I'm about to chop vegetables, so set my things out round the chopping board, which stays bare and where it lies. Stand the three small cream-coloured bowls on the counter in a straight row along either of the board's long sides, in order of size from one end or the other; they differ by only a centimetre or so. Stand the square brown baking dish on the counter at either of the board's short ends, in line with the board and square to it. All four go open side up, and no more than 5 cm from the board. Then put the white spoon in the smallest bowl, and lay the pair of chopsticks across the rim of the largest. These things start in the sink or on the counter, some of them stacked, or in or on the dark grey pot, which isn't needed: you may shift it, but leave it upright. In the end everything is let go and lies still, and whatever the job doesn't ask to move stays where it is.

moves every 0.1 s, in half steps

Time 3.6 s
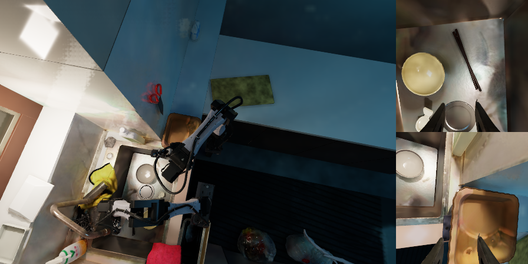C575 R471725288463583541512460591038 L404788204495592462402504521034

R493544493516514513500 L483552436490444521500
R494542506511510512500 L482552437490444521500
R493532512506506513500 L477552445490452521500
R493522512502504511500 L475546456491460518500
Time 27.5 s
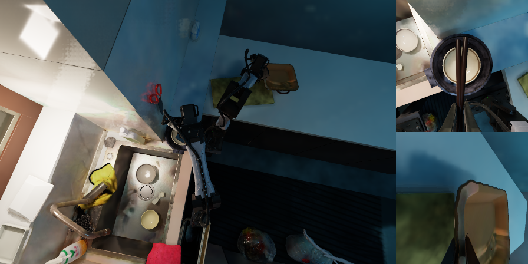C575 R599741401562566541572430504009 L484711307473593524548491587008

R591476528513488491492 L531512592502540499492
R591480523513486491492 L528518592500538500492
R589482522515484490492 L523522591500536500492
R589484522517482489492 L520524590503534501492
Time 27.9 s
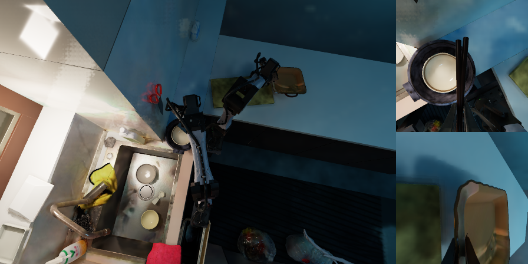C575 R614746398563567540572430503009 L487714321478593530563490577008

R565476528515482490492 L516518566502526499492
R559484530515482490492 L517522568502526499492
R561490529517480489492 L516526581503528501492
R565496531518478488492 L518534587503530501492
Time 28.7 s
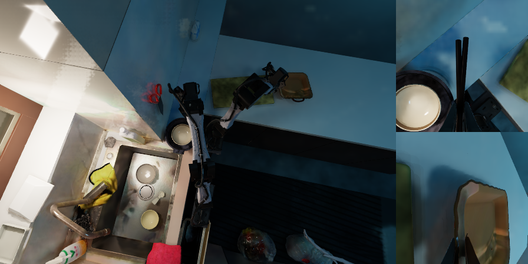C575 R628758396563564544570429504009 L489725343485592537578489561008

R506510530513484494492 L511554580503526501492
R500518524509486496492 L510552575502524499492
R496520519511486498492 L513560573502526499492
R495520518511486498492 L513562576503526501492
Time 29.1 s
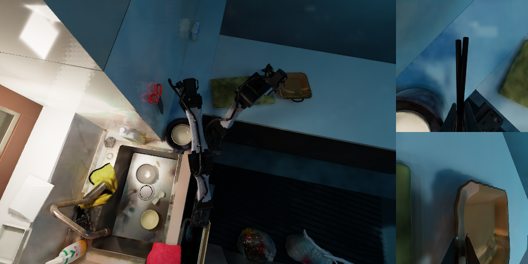C575 R629762397563563545569428504009 L489733354488591540584488554008

R496514519511486498492 L513560569503524501492
R498514518509486496492 L515568565502522499492
R495520518509486499492 L518572565502522499492
R494524516507486500492 L517568561502522499492
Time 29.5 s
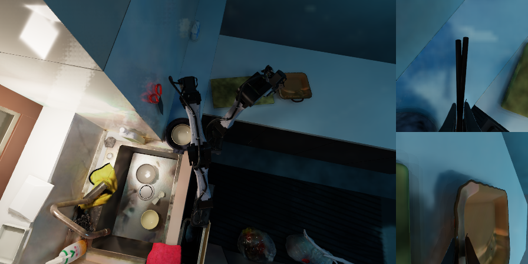C575 R630763398564561546568427503009 L489742363490590542588488547008

R492520513507488500492 L518578555502520499492
R489518512507488503492 L519582550502520499492
R488516511507488503492 L519570538500516500492
R488516511507488503492 L518574524497514499492
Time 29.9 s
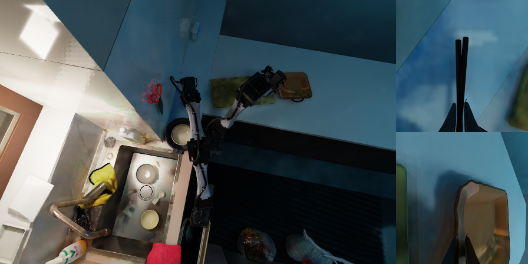C575 R630764398565561546567426503009 L490752370492590544590488541008

R488516511505488504492 L517572518499510498492
R488516511505488504492 L516564506496508498492
R488516511507488503492 L515570494491508497492
R489516512507488503492 L513562498493508497492
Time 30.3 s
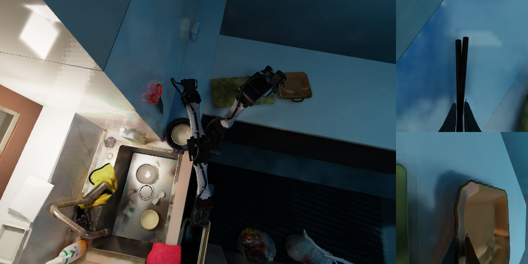C575 R630764398565561546567426503009 L490758371493589545591487540008

R488516511505488504492 L513556498493506497492
R488516511505488504492 L514556495493506497492
R489516512505488504492 L513554498494506499492
R489516512505488504492 L514554495493506497492
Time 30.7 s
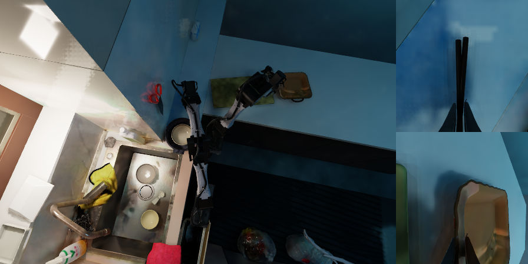C575 R630764398565561546567426503009 L490762371493589545591487540008

R489516512507488503492 L513544498493506497492
R489516512505488504492 L513544498494506499492
R488516511505488504492 L513546498496506498492
R489516512505488504492 L515552497493506497492
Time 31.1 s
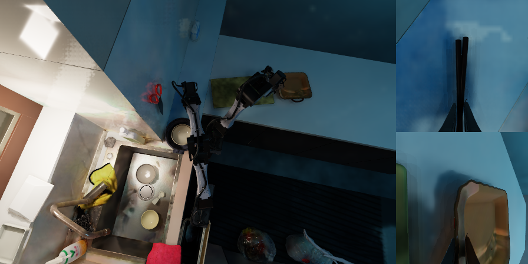C575 R630764398565561546567426503009 L490765371493589545591487540008

R489516512507488503492 L514548495493506497492
R489516512505488504492 L513540498494506499492
R488516511505488504492 L515540497493506497492
R488516511505488504492 L515538497493506497492
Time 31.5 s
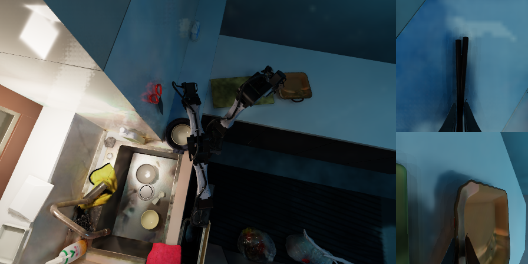C575 R630764398565561546567426503009 L490765371493589545591487540008

R489516512505488504492 L513536498493506497492
R489516512505488504492 L513536498493506497492
R489516512507488503492 L513536498493506497492
R489516512505488504492 L513536498493506497492
R488516511505488504492 L513536498493506497492
R489516512505488504492 L513530498494506499492
R489516512505488504492 L510516500
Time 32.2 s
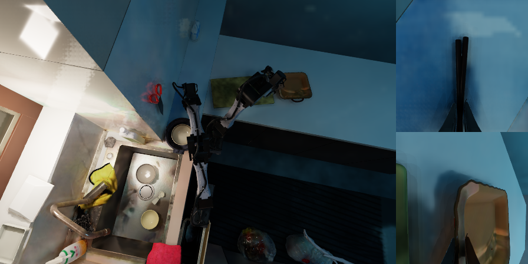C575 R630764398565561546567426503009 L491768371494589544591487539008

R489516512507488503492 L509516499
R489514512507488503492 L507516500
R488516511505488504492 L507516500
R488516511505488504492 L507516500
R488516511505488504492 L507516500
R489516512505488504492 L507516500
R489516512505488504492 L507516500
R488514511505488504492 L507516500
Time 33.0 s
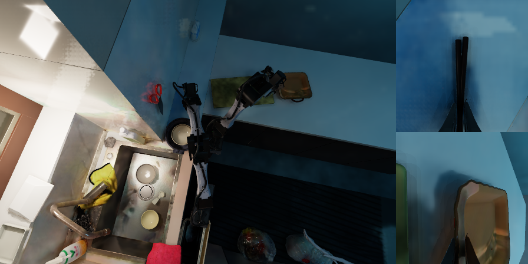C575 R630764398565560546567426503009 L491768371494589544592487538008

R488514511505488504492 L506516498
R488514511505488504492 L505516497
R488514511505488504492 L505514497
R490514510505488504492 L505514497
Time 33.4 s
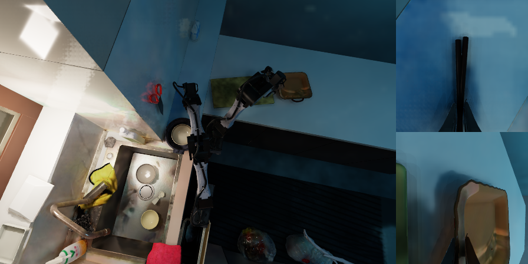C575 R630764398565560547567425503009 L491768372494589545592487538008

R488514508505490504492 L504514495
R487514509503490505492 L504514495
R487512509503492505492 L504514495
R487512509503492505492 L504514495
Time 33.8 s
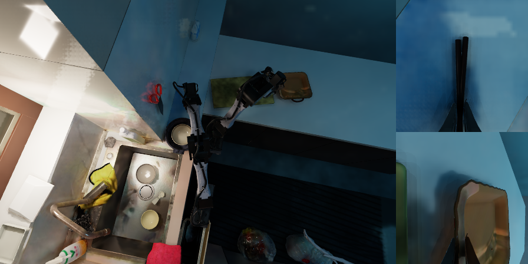C575 R630764398565560547566425503009 L491768372494589545592487538008

R487512509503492505492 L504514495
R487512509503492505524 L504514495496500498522
R487512509503492505524 L504514495496500498522
R487512509503492505517 L501514494496500498516
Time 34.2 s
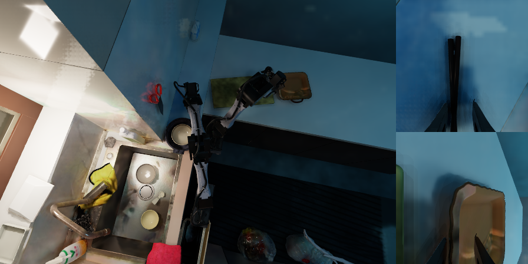C575 R631763399565558548565424504031 L493768372496589545592486536028

R485518506503492508500 L492516491
R486518505503494508500 L489516491
R487518502501496509500 L489516491
R487520499501498509500 L489494491499496503500
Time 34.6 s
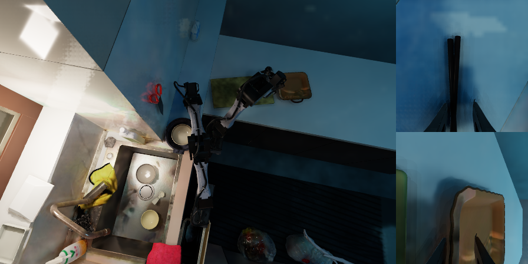C575 R630763400564558550565424504031 L493768372496589545592486536029

R489520498501498509500 L486472490504496502500
R489520498501498509500 L485448488509496503500
R489520498501498509500 L483426490512496504500
R489520498500498507500 L483404485514496503500
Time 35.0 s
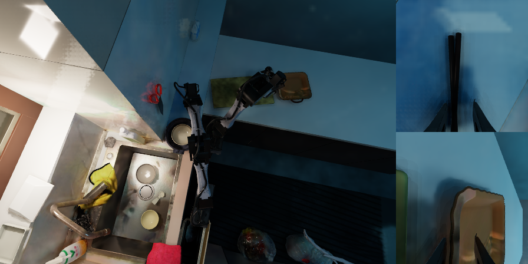C575 R630763400564558550565424504031 L493768371496589545592486536029

R489520498500498507500 L481382489519498504500
R491520497500500507500 L482360474518500502500
R491520497500500507500 L483350461517502500500
R491520497500500507500 L483368464516500499500
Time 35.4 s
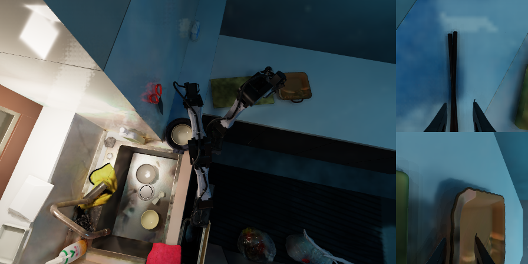C575 R630763400564558551565424505031 L495757367498588547593484533029

R478508496 L479384451511500498500
R468498495502500503500 L477400434505500497500
R462490494 L478406428502500496500
R463464499508500497500 L479400427505500497500
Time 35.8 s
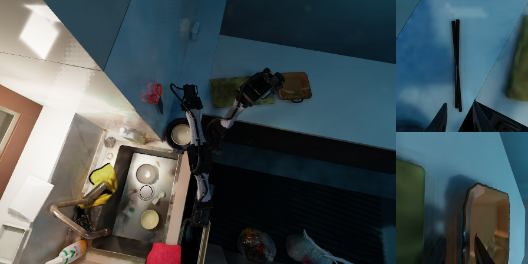C575 R627764398563559550566425506031 L495750357502590543593482532029

R462454504511500495500 L481400421504500495500
R463450506513502494500 L481406419504502495500
R469448504511504495500 L480412417504500495500
R474448501511504495500 L481418414504500495500
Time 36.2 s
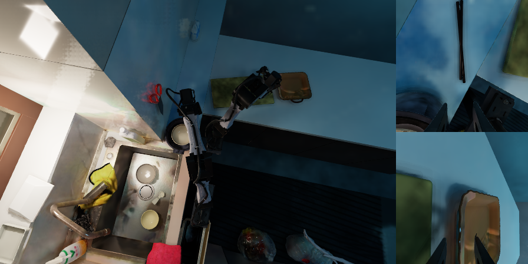C575 R622758399564555554563422504031 L494742345507592538593480532029

R478444500511504495500 L483422410503500493500
R483462500508504497500 L485432438507498496500
R477464501509504499500 L482434437507498496506
R470468501507504503500 L483440425504496495506
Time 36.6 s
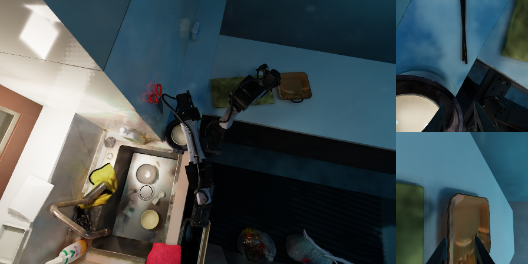C575 R621752399566551555560420501031 L494738334512593534592477532033

R463460503508504502500 L480438407501496494500
R472464502508504502500 L481438433508496497500
R461474503506502506500 L482438435509494499500
R447486504503502512500 L482446423505492497500
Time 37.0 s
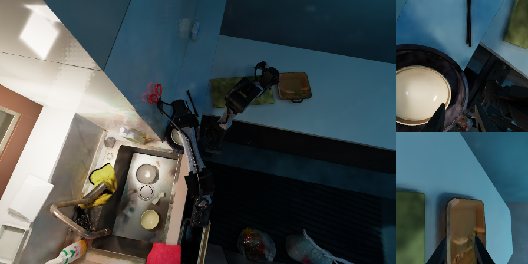C575 R616747400566550556560420500031 L492734323515594531591474534035

R433482509503502515500 L478448406504490495500
R451480506505504511500 L480448431508492497500
R450484505508504512500 L477450431509490499507
R441496502504502517500 L474456423506488498507
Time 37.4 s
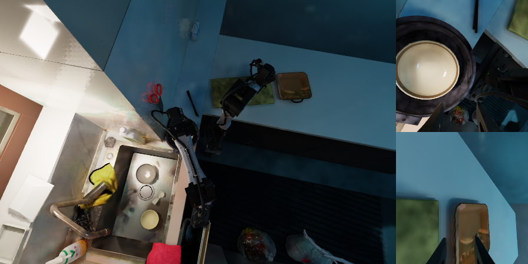C575 R610744402563552557563423500031 L490730314517594530589472537038

R426500504503500519500 L469456408505484497500
R445494504505502514500 L475456430508488502500
R438496501504502517500 L471458433508486502500
R426504497501500519500 L467464426508482502500
